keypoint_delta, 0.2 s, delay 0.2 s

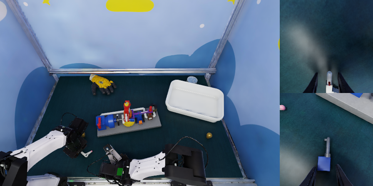R -117 861 259, -28 77 58, 80 -14 58, 32. L -327 863 304, -9 99 6, 55 -1 84, 34. Camera 883, 0 77 64, 100 0 0

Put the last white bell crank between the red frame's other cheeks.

R499502500499500498491504495 L500500501498501497503501505
